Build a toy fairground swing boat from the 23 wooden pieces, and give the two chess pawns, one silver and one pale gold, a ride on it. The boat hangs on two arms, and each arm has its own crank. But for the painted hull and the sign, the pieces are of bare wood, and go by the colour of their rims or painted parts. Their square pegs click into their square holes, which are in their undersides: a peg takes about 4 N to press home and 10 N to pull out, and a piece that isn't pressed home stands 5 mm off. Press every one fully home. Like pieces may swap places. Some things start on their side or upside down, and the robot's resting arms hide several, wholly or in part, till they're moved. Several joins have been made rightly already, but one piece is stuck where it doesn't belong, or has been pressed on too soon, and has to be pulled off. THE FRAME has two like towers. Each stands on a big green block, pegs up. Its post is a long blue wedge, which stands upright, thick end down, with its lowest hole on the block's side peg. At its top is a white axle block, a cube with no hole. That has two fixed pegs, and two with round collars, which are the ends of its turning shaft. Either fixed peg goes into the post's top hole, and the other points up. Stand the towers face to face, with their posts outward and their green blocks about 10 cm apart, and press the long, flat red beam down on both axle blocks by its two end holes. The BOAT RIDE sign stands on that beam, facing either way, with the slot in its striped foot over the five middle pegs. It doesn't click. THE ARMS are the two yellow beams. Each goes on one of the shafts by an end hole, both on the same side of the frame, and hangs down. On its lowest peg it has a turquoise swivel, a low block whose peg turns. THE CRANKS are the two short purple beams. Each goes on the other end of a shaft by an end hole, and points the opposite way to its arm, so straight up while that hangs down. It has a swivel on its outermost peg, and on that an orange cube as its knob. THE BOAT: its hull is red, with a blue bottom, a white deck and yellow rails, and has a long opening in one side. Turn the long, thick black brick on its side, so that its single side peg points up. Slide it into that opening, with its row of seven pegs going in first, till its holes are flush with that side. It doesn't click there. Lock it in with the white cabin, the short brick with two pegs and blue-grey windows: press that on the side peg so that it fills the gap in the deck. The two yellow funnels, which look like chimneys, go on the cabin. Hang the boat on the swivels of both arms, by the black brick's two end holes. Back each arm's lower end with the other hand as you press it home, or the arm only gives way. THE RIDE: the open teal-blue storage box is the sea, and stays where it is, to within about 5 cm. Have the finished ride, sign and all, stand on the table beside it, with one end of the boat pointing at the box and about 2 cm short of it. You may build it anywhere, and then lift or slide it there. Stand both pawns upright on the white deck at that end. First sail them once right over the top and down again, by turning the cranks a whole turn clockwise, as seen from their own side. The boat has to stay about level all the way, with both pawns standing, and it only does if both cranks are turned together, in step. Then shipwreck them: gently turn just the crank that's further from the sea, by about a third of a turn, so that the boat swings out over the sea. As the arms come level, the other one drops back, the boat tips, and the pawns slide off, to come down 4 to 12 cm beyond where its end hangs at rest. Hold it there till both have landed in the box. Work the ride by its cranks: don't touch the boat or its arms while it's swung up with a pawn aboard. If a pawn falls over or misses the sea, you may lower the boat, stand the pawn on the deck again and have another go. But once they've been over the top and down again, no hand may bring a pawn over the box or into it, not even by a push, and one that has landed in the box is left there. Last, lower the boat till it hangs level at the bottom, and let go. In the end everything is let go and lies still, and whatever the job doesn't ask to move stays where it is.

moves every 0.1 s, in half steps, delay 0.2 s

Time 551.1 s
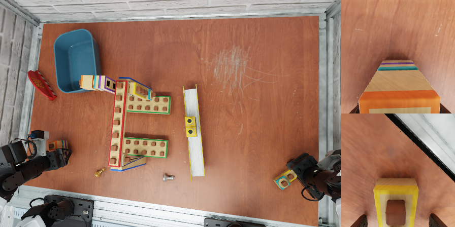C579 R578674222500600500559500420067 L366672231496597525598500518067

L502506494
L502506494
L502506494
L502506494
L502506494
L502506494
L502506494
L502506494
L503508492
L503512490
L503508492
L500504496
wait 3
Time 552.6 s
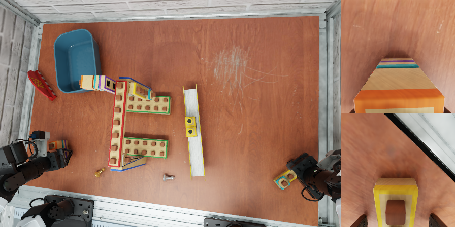C579 R578674222500600500559500420067 L366673231496597524598500518067

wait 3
R500500502500500500460 L502502500500500500460
R500500502500500500460 L502502500500500500460
R500500502500500500460 L500502498500500500460
R500500502500500500469 L500502498500500500469
R500500502500500500470 L500502498500500500470
R500500502500500500470 L502502498500500500470
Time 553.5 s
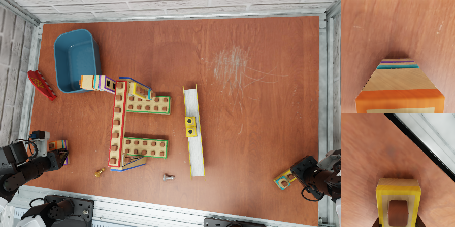C579 R578674222500600500559500420031 L366673231496597525598500518031

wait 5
R500488500 L500488498
R500476500 L500472498
R500454494504500500490 L504450500508496493490
R501432490508500497490 L506428506515492487490
R495426490520500497490 L518428523527488478490
R490432493530500496490 L528440532530486470490
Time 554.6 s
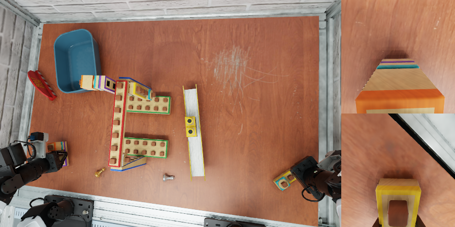C579 R578674221500600499559500420031 L367671230496597525598500518031

R470448506538498500490 L542456537532488462490
R449464515540496505490 L549458543531488456490
R436466532547494511490 L553454549533488454490
R433460548553494511490 L557452550535488452490
R427454557555494514490 L559450548533492450490
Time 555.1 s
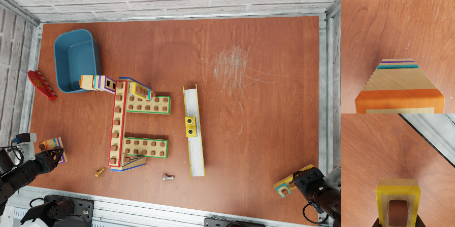C579 R574662219502599516558512419031 L371661235508590543595480524031

R422452559555494516490 L561446546533494450490
R435460552543494515490 L551454539526498460490
R431460549541492517490 L552452537526502460490
R429458547539492520490 L554448535524504460490
R430460541537492518490 L550450531522504463490
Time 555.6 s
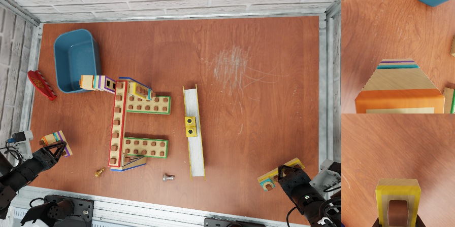C579 R562656225494591541558537427031 L379655241525578557585453526031

R424456539537490522490 L554446531522506463490
R420454539538488524490 L556444528522506461490
R422456537536488524490 L556446524522508463490
R416452533534486524490 L556442522520510461490
R414450532534486526490 L558440522520512461490
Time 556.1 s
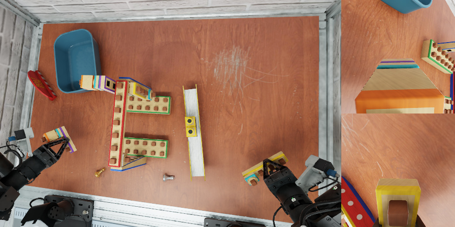C579 R548651230482581556556555439031 L387649245540566563573435521031

R416450529532486526490 L555440520520512463490
R413450526530484528490 L559440516518514461490
R411448524530484528490 L559438514516516461490
R415450521528484528490 L557438512516516463490
R413448516528482528490 L557438510516518461490
